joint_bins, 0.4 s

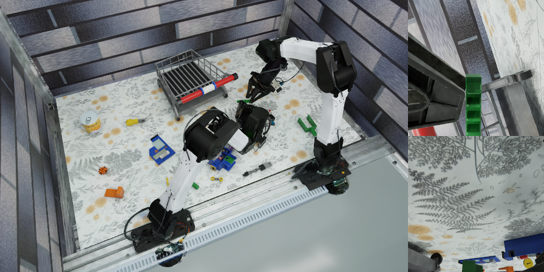R joints 6 108 82 -64 -33 96, 338 -177 97, -5 55 -83, -100 -1 6, 28. L joints -67 128 68 47 -53 96, 329 -131 94, 96 -24 -14, -6 33 -94, 8. Camera -344 303 955, 55 -22 -81, -38 -92 0

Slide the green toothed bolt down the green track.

128 128 128 128 128 128 74 128 128 128 128 128 128 8
